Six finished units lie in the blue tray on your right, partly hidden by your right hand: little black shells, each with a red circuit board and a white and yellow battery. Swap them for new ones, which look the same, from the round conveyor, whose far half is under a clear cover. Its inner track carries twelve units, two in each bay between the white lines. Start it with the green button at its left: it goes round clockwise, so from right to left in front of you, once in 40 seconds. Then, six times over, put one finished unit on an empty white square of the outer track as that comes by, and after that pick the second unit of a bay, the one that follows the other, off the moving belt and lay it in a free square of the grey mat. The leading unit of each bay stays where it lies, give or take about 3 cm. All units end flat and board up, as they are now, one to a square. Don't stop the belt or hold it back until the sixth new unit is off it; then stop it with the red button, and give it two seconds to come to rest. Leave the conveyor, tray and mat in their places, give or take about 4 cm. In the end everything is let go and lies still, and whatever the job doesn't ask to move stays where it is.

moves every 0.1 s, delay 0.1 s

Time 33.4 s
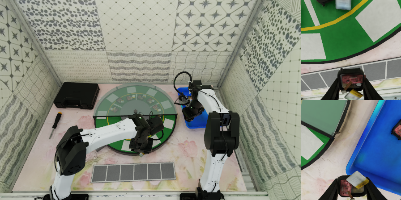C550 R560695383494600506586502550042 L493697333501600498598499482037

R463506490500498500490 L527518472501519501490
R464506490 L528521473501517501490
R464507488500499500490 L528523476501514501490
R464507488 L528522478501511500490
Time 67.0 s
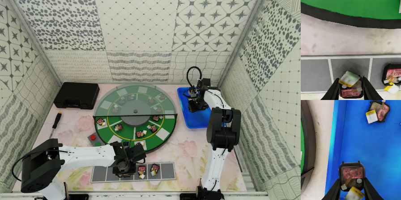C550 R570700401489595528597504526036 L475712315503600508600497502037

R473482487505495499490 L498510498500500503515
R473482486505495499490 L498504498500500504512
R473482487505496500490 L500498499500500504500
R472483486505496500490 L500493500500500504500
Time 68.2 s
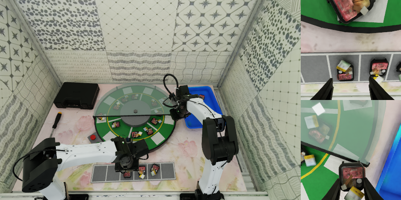C550 R540698386486595527592503540036 L478704317503600508600496503060

R479501488504500500490 L500493513501500504500
R486508492505501500490 L501496513501500505500
R490512496505501501490 L501497513501500505500
R495509500506502501490 L502497514501500505500
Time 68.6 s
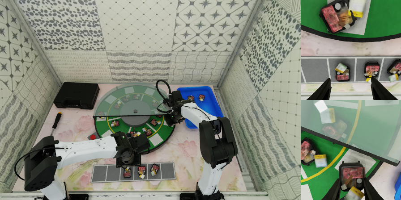C550 R534703381485596525591503542036 L480701321504600509600496505063

R496505503506503501490 L502496515501500505500
R495502502506504501490 L503496515501500505500
R495501499505505501490 L503497515501500505500
R495501495504505500490 L502499515502499505500
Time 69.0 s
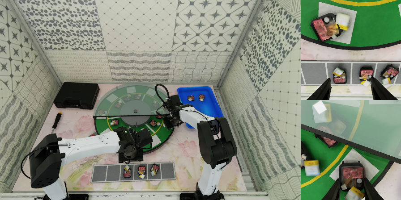C550 R533707380486595528592502539036 L482698326503599511600496506063

R497503492502506500490 L502500515502499505500
R497504489501507500515 L502501515502499505500
R497505488500507500515 L503502516502498505500
R497497489499507500512 L503503517502498505500
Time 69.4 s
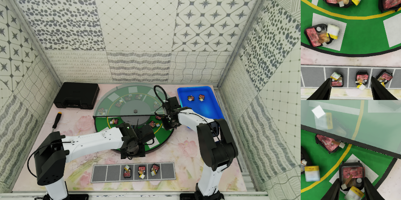C550 R531707379487594532594501535044 L484697331502599513600497508063

R498490490499508499500 L503503517503498505500
R499478492499508499500 L503503517503498505500
R500466493499508499500 L504503517503497505500
R506459503501507499500 L504503517503497505500
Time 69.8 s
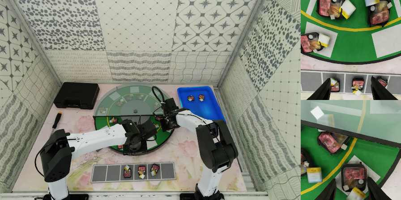C550 R529706376489595531596502528050 L486697335501599515599497511063

R511457511503507500500 L503504517503497504500
R520468519503506499500 L503504517503496504500
R528479524502506499500 L503504518503496504500
R534487529503507498517 L504504518503496504500
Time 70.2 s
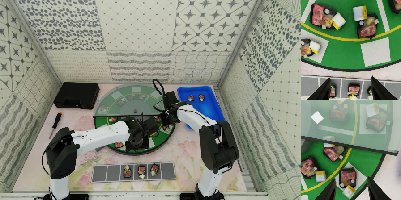C550 R531696381490594534597502523050 L488696340500598518599497513063

R533495531502507498517 L504504517503496504500
R530500531502506498509 L503504517502496504500
R529498533503507498500 L504504517502496504500
R530496535505508498500 L503505517502496504500
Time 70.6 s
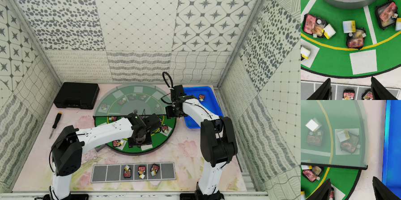C550 R541696391494593536599501513066 L491696346500598521599497516063

R530494537507509498500 L503505517502497505500
R531495538508510498500 L503505517502497505500
R531497539509511499500 L503505517502497504500
R532499540509512499500 L502506516502497504500
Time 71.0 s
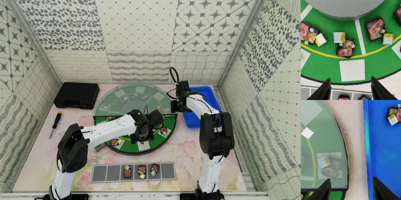C550 R549696400498592540600500504066 L493695351499597523598497518063

R532500541509512499500 L502506516501497504500
R532500542509511499500 L503506517501498504500
R532499541509510499500 L504506517501498504500
R532499541508509500500 L503507516500498505500
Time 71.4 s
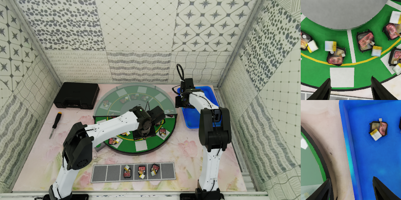C550 R557699410503590544600500494066 L495695355499597525598496520063

R532499540507508500500 L503507515500499505500
R523497529506505499500 L500508510500499505500
R521498525505504499500 L498509508500500505500
R518497523504503499500 L498508509500500505500
